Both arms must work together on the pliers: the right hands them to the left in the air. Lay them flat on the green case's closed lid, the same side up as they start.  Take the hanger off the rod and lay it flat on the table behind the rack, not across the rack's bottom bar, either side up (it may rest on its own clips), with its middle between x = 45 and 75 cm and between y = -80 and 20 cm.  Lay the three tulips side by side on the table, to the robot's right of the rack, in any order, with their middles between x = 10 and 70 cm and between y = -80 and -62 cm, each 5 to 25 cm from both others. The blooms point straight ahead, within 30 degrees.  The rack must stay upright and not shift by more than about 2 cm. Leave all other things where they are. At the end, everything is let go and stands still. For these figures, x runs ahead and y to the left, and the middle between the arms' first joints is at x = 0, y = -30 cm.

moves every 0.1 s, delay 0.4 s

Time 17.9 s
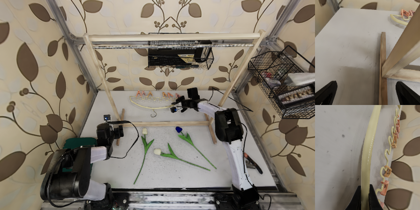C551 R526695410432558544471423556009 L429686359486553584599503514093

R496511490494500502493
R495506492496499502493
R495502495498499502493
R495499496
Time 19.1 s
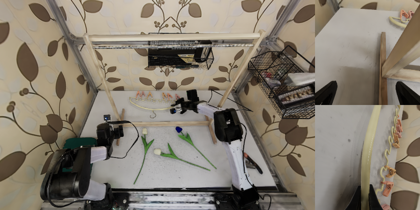C551 R525698408431558543473424559009 L429686359486553584599503514093

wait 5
R500498500500500500515
R500498500500500500515
R500498500500500500512
hold
hold
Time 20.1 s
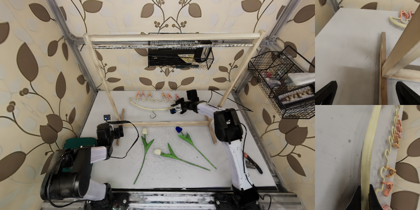C551 R525698408431558543473424559009 L429686359486553584599503514093

hold
R507499498
R513498494
R521491486
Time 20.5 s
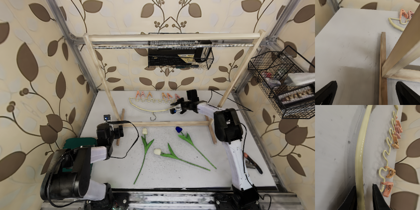C551 R525698408430557542473424559022 L429686359486553584599503514093

R527484479
R531470473
R531456471501502498500
R531451459498506496508
R530455447493509494508
R533468436488514491513
